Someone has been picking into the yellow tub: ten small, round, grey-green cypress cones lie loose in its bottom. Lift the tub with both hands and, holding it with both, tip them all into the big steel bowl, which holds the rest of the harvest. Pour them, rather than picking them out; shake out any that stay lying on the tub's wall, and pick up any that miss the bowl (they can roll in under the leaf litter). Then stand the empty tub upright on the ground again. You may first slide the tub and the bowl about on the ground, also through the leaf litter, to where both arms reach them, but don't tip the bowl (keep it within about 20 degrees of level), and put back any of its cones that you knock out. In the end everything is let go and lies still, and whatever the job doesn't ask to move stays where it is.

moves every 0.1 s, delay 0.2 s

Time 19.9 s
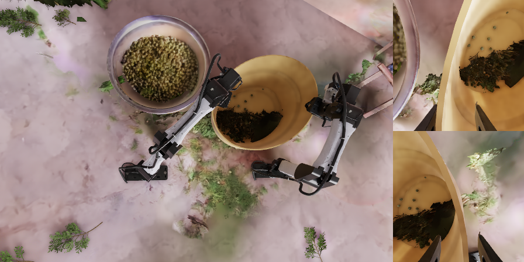C580 R648761316499595532592513463030 L548762324522596520593486465030

R499515497494502501493 L498510501499501502494
R499515497494502501493 L498510501499502502494
R500514497494502501493 L498509501499502503494
R500514497494502501493 L498509501499502503494
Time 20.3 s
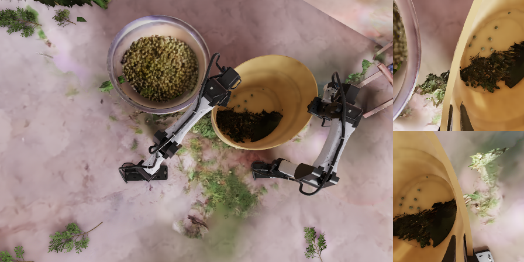C580 R647761316498594533592514464008 L547763325522596519593485466007

R500514497494502501493 L498509501499502502494
R500514497494502501493 L498509501499502502494
R500514497494502501493 L498509501499502503494
R500514497494502501493 L498509501499502503494
R500514497494502501493 L498509501499502502494
R500514497494502501493 L498509501499502502494
R500514497494502501493 L498509501499502503494
R499503496499501500493 L498500497501501501494
R498491494504500500493 L499490494504500500494
R497481489507500500493 L497481489507500500494
R495472483511500500493 L496471484511500500494
R493461480516500499493 L493458482517500500494
R491453482521500499493 L490448483522500500494
R490449486524500499493 L489444487524500500494
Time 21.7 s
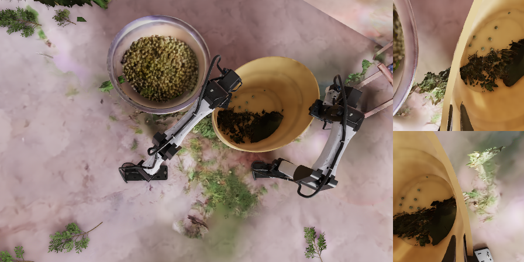C580 R648758313499594535592515464008 L548761322523595521593485465007

R491447488524500499493 L490443490525500499494
R492444492525501499493 L492442496526501498494
R491442495527501498493 L492440501528502498494
R489442499528502499493 L490437507529502499494
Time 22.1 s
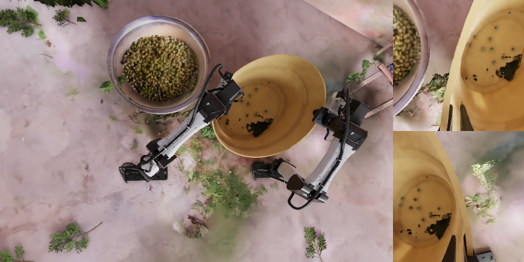C580 R646747308501585552592520466008 L546748318524589538592492462007

R488441502529502499493 L489435510530503499494
R486440505529503498493 L487435514530503498494
R485441506529503498493 L486436515530503498494
R482444509528503498493 L482439517529504498494
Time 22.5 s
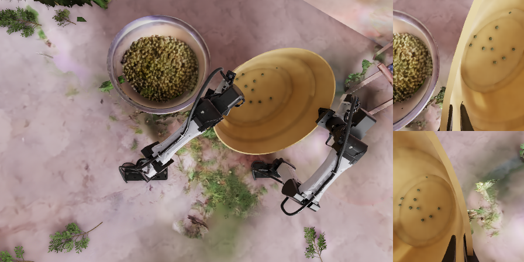C580 R645735308504572570592525469008 L545736321526578557591499459007

R480449509526503499493 L481444518526504498494
R478458511522503499493 L479452518523504499494
R478466514519503500493 L478458519520504499494
R476471518516502500493 L475464520518503500494
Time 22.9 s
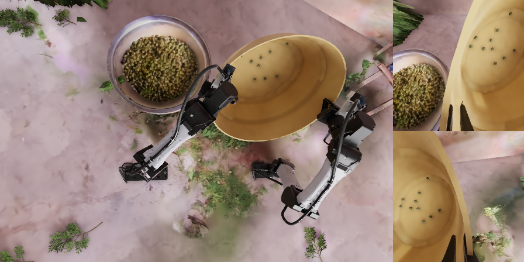C580 R641721313508552585592529474008 L542722329530561573591506458007

R475474519515502500493 L474467520517503500494
R473477521513501500493 L472469519516502500494
R471479524512500500493 L470471519515502500494
R469482525511499500493 L468474518513501500494
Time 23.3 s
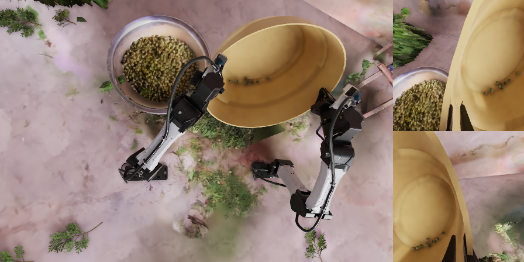C580 R633712322511535593592531478008 L534713339532546583590512458007

R468485525510499500493 L467476516512501500494
R468486524509499500493 L466477514511500501494
R468486524508498500493 L466477512512500501494
R467487524508498500493 L465477511512500501494
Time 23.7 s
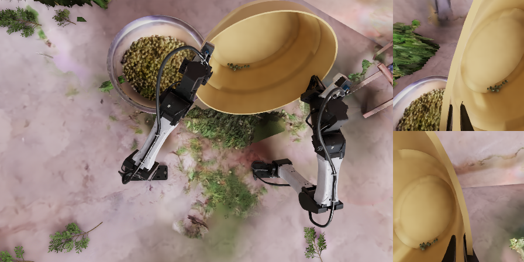C580 R623709332511526596593531481008 L524710349533539586591513460007

R466487524508498500493 L464477510512499501494
R466487523508497501493 L464476508512499501494
R465487522507497501493 L464475506512499501494
R465486521507497501493 L464474505512499501494
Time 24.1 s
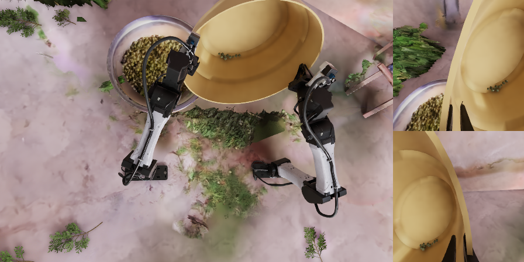C580 R613709342509521597594531485008 L513710357531535588591514462007

R465484522508497501493 L464473505512498501494
R466482521509497500493 L466471504513499501494
R468481521509497500493 L467473505513499501494
R469483520508497500493 L468476505513499500494
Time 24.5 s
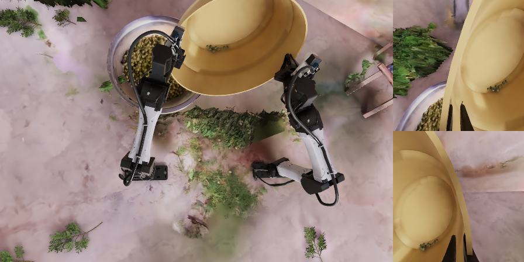C580 R601711352505519598594532489008 L501711363528533590593515466007

R468484521508497500493 L468478506512499501494
R469485519508497500493 L471478504512499501494
R473485516508498500493 L474477503512500501494
R479484512507499500493 L480477501512500501494
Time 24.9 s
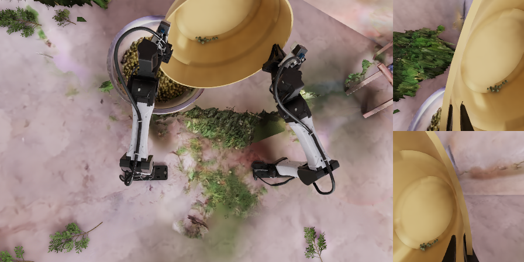C580 R590712361501515599594533495008 L490712368524530592594517470007

R488481505507500499493 L489475497511501501494
R490480504507500499493 L491474496511501501494
R491479503507500500493 L491473495511501501494
R490480504507500500493 L491473496511501501494
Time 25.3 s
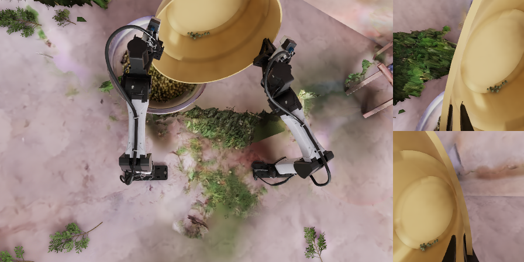C580 R584714367498513599594533497008 L484714372522528593595517472007

R490481504506500500493 L491474495510501501494
R492481502506500500493 L493474495510501501494
R493480502507500500493 L494473494510501501494
R493479502507500500493 L494473494511501501494
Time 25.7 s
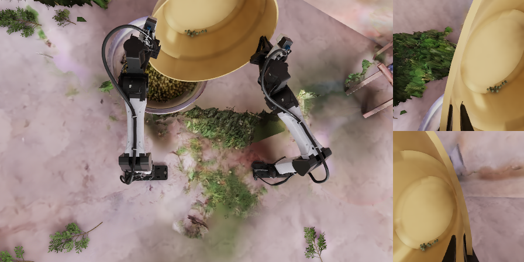C580 R581715369497512599594533499008 L481715373522526594595517473007

R492480502507500500493 L493473494511501501494
R493481501506500500493 L495474493510501501494
R496479499506500500493 L497472492510501502494
R498478498506500500493 L499470492510501502494
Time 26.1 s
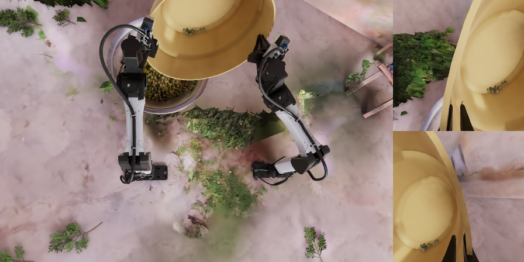C580 R579716371496510599595533500008 L479716374521525594595517474007

R499478498506501500493 L499470492510501502494
R499478498506501500493 L499470492510501502494
R499478498506501500493 L500470492510501502494
R500481497505501500493 L500473491509501502494
R500487497503500500493 L500478491507500502494
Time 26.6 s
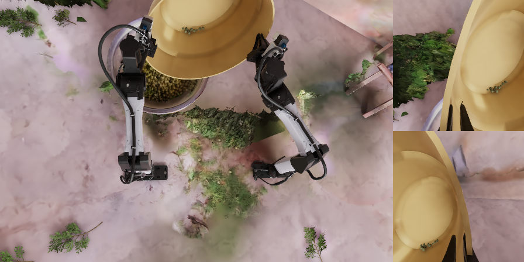C580 R578715371496509599595533501007 L478715374521524595595517474007

R500491498 L500481490505500502494
R500495498 L499484491504500503494
R500497499 L499486492504499503494
L500490495503500502494
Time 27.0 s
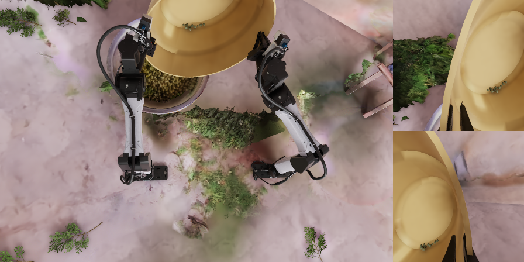C580 R578711371496506600595532502007 L477712374522519596595518475007

R502501500 L501493497
R503503500 L501495498
R503503500 L502496499
R503503500 L502496499
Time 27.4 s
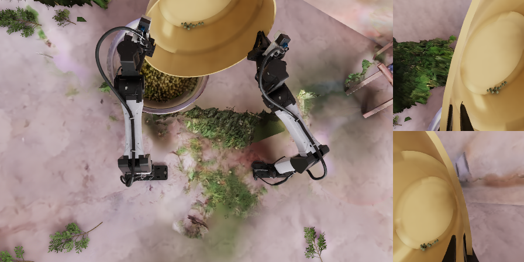C580 R577710371495505600595532503007 L477710373521518596595519475007

R497504505 L496498501502500501494
R492506509501500500493 L490500503502499501494
R482509516503499500493 L481505507504498501494
R473515523503498499493 L473512510504497501494
R468521526503498498493 L470522511502496500494
R468524527503498497493 L470528512501496500494
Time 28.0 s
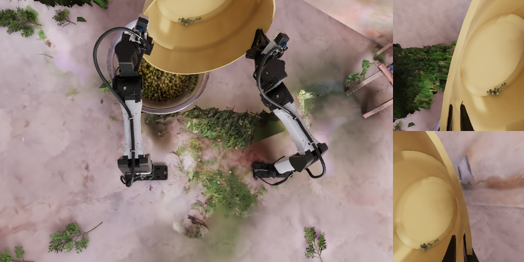C580 R574709373494500600594534506008 L474706374520511597595522478007

R469523526504498497493 L470529511502496499494
R471521525506498496493 L471529511502497499494
R472521523507498496493 L471530510503497499494
R471522523508498496493 L471532509504497498494
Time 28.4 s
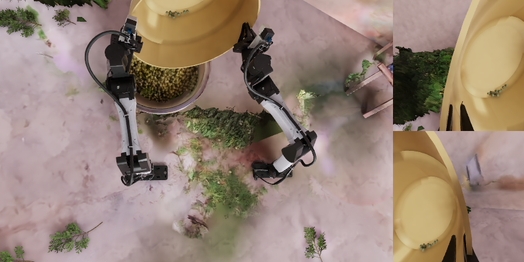C580 R563714381489493599593536512008 L464709377515503599596525485007

R471523523509498496493 L471536509505497498494
R470525523510498496493 L470539508506496498494
R471526521513498496493 L471541506508496498494
R472527520515498496493 L471544505509496497494
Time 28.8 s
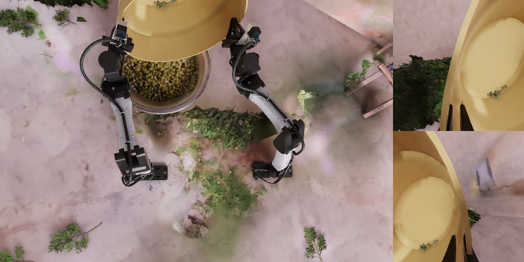C580 R554718388485480597591537522008 L454711377510489599595530493007

R476525516517498495493 L475545503509496497494
R479524512517499495493 L478548502508496496494
R485518507518500495493 L483544498509497496494
R489512503519500495493 L487539496509497496494
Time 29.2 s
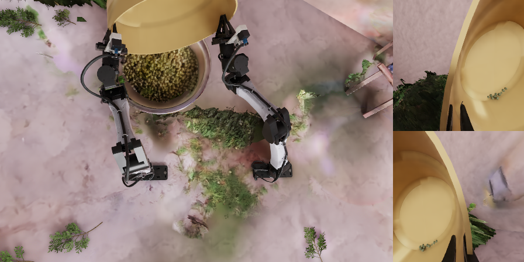C580 R545722393481459589587536535008 L447713374507465594593536506007

R495504498518501494493 L492532494508498495494
R498500496516502494493 L495528495506499495494
R498499496514502493493 L496527497504499494494
R497503499509502492493 L494530505499500493494
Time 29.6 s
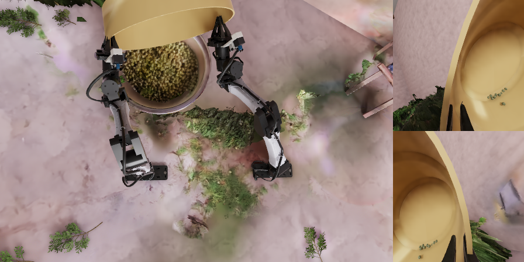C580 R543723392481439577583532545008 L446713367506446584591538518007

R498506501506503492493 L494532509497500492494
R498507502505503492493 L495533511496500492494
R499506501506503492493 L495531510496500493494
R498505501506503492493 L495530510496500493494
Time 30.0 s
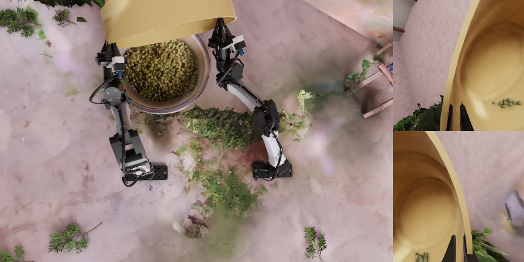C580 R543720389482431570582529549008 L447711363507437578590538522007

R498506502505503492493 L495530510496500493494
R498506502505503492493 L495530510496500492494
R498506502505503492493 L495530511495500493494
R497508503503503492493 L494531513494500492494
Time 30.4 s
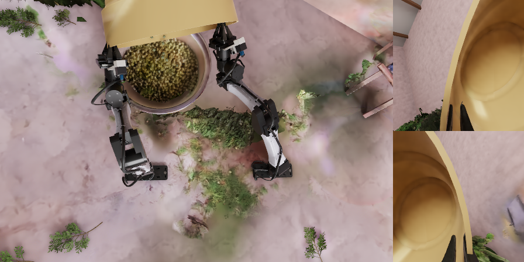C580 R544719388483428567582527551008 L448710360507434575589537525007

R496510505502503492493 L492533515493500492494
R495511506501503492493 L492533516492500492494
R495511506501504492493 L492533517492500492494
R495511506501504492493 L491533517492500492494
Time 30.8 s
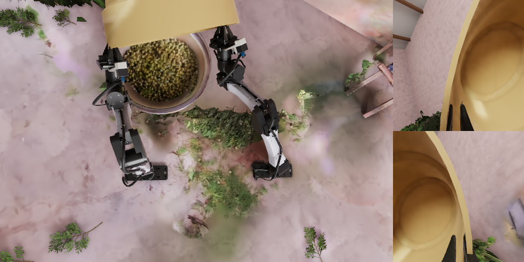C580 R545718387483425564581526552008 L449709359507431572589537526007

R495511505501504492493 L491533517492501492494
R496510504501504492493 L492530516492501492494
R497505502501503494493 L493523512493500494494
R498500500501502496493 L496512506496500496494
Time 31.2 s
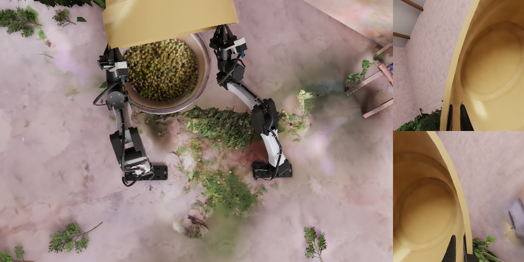C580 R544720388481426564582524551008 L448713360506433574590536525007

R500497498501502498493 L497504502
R500497498 L498500500
R501497498
R501497498 L498499500
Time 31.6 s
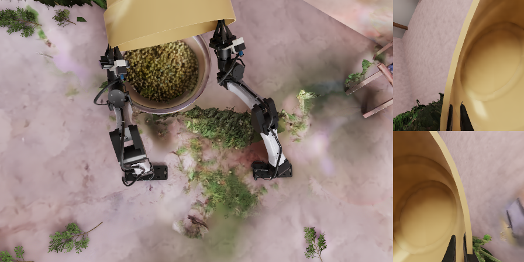C580 R544721389480427565584521550008 L448717363504437577592533522007

R501497498 L498499500
R500497498
R501497498
R501498498
R500498499
R500498499
R500498499 L499499499
R500498498
R500498499
R500498499
R500498499
R501498499
R500498499
R507497495498501499493 L504498498498500500494
R513497492496502498493 L510497497496501499494
R524493485493503498493 L520494493493501498494
R533486479491502498493 L529486486492501499494
R539479474491502498493 L535478481493502499494
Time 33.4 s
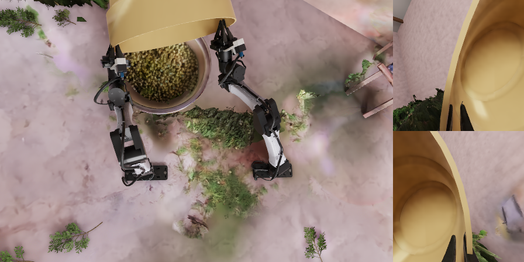C580 R546724388480431570586521546008 L449721365504443582593532518007

R540476472491502499493 L536474479494501500494
R538481473489501500493 L536476479493501501494
R537487476488501500493 L534481481491501501494
R536493478486501501493 L534485484490501501494
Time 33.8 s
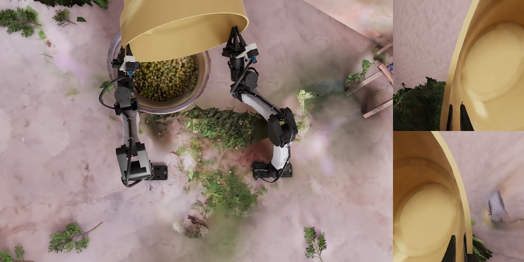C580 R558720380482443580590523537008 L460719362506456590595529508007

R536494478486501501493 L534485486491502502494
R537491477487502502493 L535480486492503503494
R538486476489502503493 L535472486494503504494
R538483474491502505493 L536466484495503504494
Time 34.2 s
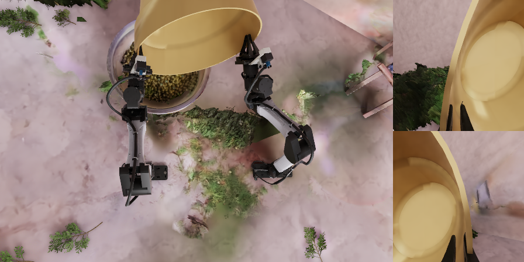C580 R570720372483461591593524528008 L471721359508476597597525498007

R538483474491502505493 L536466484496503504494
R536485475491502505493 L534469484496503504494
R535489477490501505493 L533472486495502504494
R534492478490501506493 L533474486495502505494
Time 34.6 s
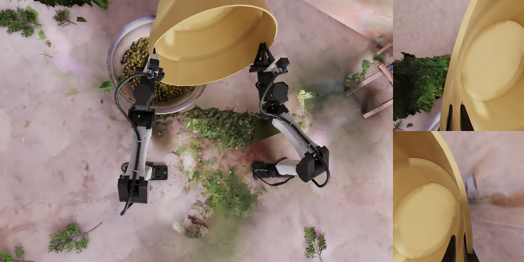C580 R583717363488476596595526518008 L483719355513491599597522489008

R533493479490501506493 L532476486496502504494
R531493479491501506493 L531477486496502504494
R530493480491501506493 L530477487496501504494
R530492481492501506493 L531477488496501504494
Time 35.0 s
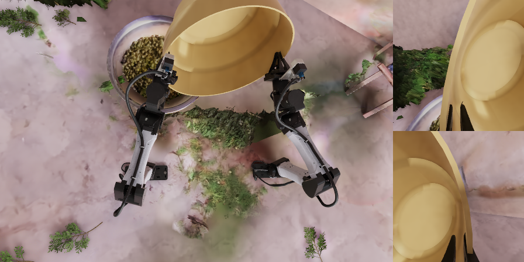C580 R595715355492487599596526511008 L495717351518502598596520482008

R530490481492501506493 L532478490497502503494
R529489482492501505493 L531480490496502503494
R529490482491501505493 L531482490496501503494
R529491483491501505493 L531483490496501503494
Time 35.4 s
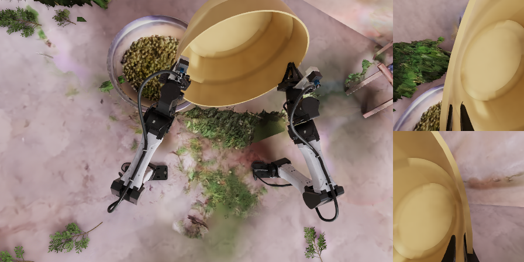C580 R607715345497499600596528503008 L506716346522514596595519476008

R529493483491501505493 L532485490495501503494
R528496483490501506493 L531488490494501503494
R527498483489500506493 L531491489493501502494
R527500483487500506493 L531496489491501502494
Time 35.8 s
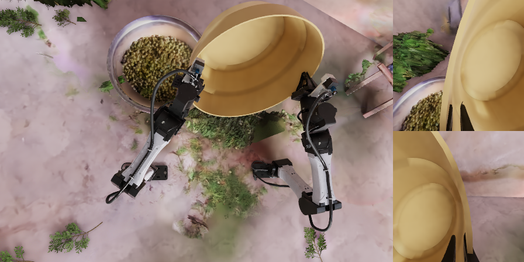C580 R619714336501511599596528496008 L518715341526526593594516469008

R526503483486500506493 L531498489490500502494
R525507483484500506493 L529503489488500502493
R524510484483500506493 L527508489487500502493
R520516488481499506493 L523515489484499502493
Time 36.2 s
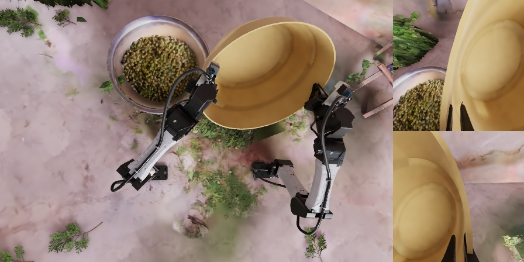C580 R631717325505530595595528486008 L531717334530543585592512462008

R516521491479499506493 L520521490482498502493
R512526495478499506493 L516528493481497502493
R512529497478499506493 L515532495481497502493
R511533500478500506493 L512536497481498502493
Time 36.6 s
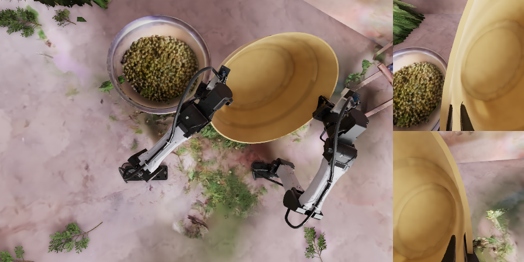C580 R638723317506550586594527478008 L539723328530561574591505458008

R509535501479501505493 L510538498481498502493
R506537504480501505493 L507539500482498502493
R505539504480502505493 L508542501483499502493
R505543506481502505493 L507546503483499502493
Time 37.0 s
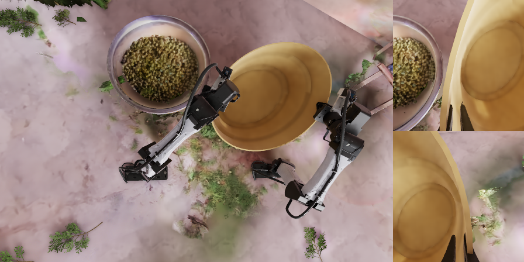C580 R643736313504573569593521471008 L543737324528580554591496459008

R504546506481502505493 L506548503483499503493
R502540506484502505493 L504542503486499503493
R501535506486503505493 L503537503488499502493
R500531505488503505493 L502533503490499502493
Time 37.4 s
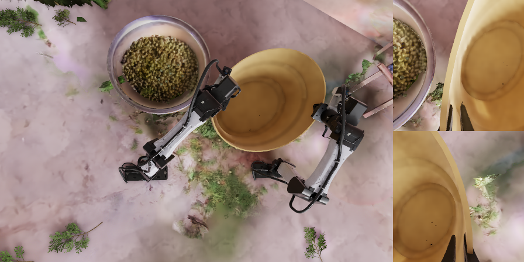C580 R645746314503582557593518469008 L545747324527587541591491460008

R500530506489503505493 L501532504491499503493
R499529507489503505493 L501530504492499503493
R499526506490503505493 L501528504492499503493
R498524505491503505493 L500525503493499503493
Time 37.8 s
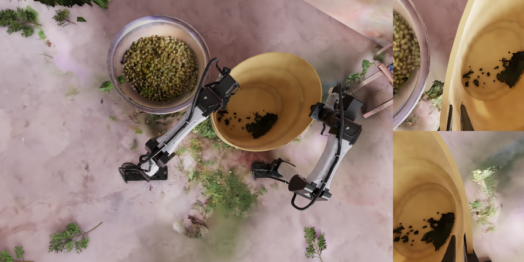C580 R646753314503586551593516467008 L546754324526590535591488461008

R498520504492503505493 L500522503494499502493
R498520504492503504493 L500522502494499502493
R498520505492503505493 L499522503494499502493
R497521505492503505493 L499522502494499503493
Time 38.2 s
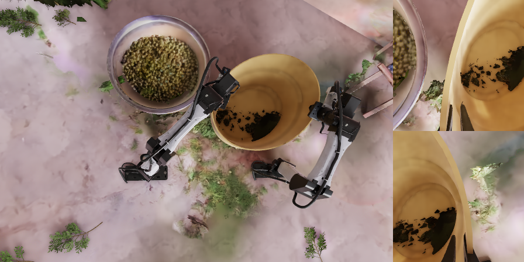C580 R646756315503588548593515467008 L546757325526591532591487461008

R497520504492503505493 L499521502494499503493
R497519504492503505493 L499520502495499503493
R497517503493503505493 L499519501495499502493
R496516503493503505493 L499517501495499503493
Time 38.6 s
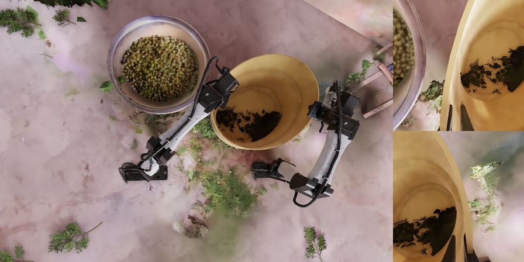C580 R647758315503588547593515467008 L547759325526592530591487462008

R496515503493503505493 L498516500496499503493
R496514503493503505493 L498514501496499503493
R496514503494503505493 L498515500496499503493
R496513502494503505493 L498513500496499503493
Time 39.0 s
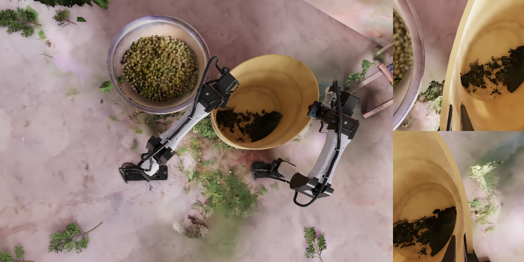C580 R647759315503589546593514467008 L547760325526592530591486462008

R496511501495503505493 L498510500497499503493
R496509501496503504493 L498508500498500503493
R496508501496503504493 L498508500498500503493
R497508501496503504493 L498508500
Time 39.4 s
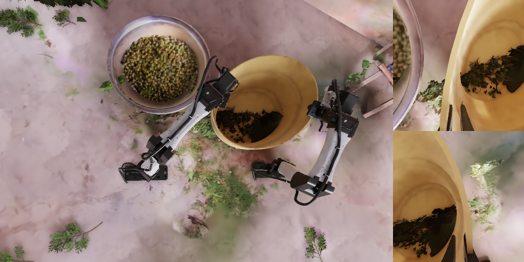C580 R647760316503590544593514466008 L547762326526592528592485462008

R497508502496502504493 L498508500
R497508502497502504493 L499507500
R497508502497502504493 L499507500
R497507502497502504540 L499506501499500502540
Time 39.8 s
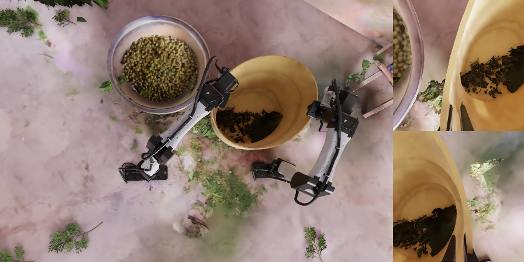C580 R647760316503590544593514465008 L547762326526592528592486463008

R497507502497502504540 L499506501499500502540
R500504501498504504540 L502501499498499499540
R502498499500507504540 L504490494498497494540
R503488497504507502537 L504479493501497490538
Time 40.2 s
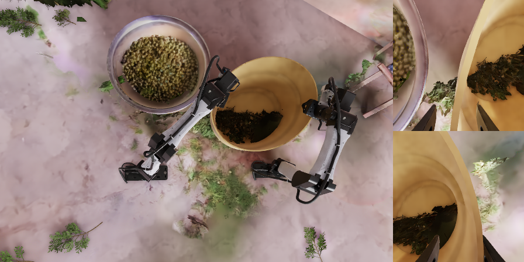C580 R646762316501591541594513470051 L545766327519594528592493460050

R504480496508507501517 L503471494504497488518
R505468494513507499500 L501459492508497484500
R506456491518506497500 L498448489512498481500
R508449491521506496500 L495440487514498479500
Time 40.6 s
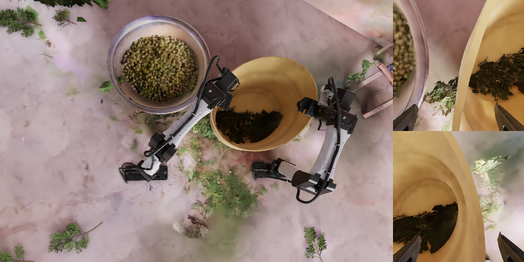C580 R645761316500591541594514470091 L545765327520594529591493460091

R508448491522506495500 L494439486514498479500
R508450492522506496500 L494443487513498479500
R507451491522505496500 L494448488512499480500
R506457492519505497500 L494456488509499482500
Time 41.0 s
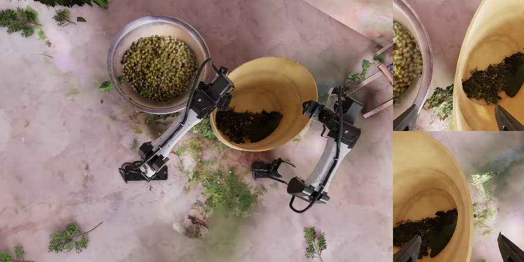C580 R646751313505584555595513471091 L544753326532585541590487458091

R504462493516504498500 L495461487507500484500
R504473496511504500500 L498471488503500487500
R504481498508504501500 L500479489501500489500
R503486498506505502500 L501483490500500490500
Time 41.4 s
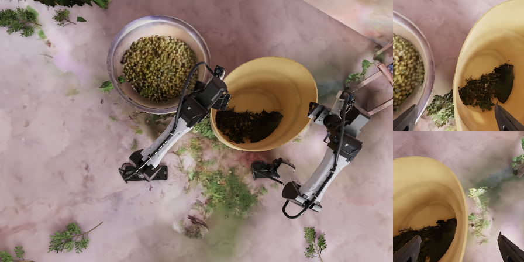C580 R647739311511572568596511473091 L542742326541575552588481457091

R503487498506505502500 L502483490499500490500
R504487498505505502500 L502482490500500490500
R504487498505506502500 L502481490500500490500
R502489498505505502500 L501483491500500491500
